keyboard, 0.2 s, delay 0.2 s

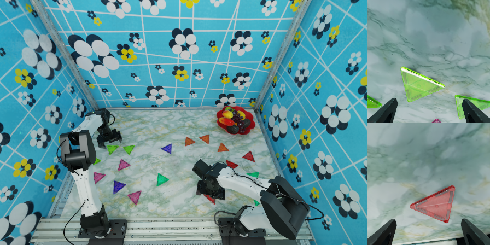R 124 861 252, 0 100 -1, 98 0 -19, 84. L -424 859 537, 0 100 -1, 89 0 46, 84. Camera 898, 0 77 64, 100 0 0

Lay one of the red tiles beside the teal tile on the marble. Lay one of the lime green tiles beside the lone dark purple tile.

-
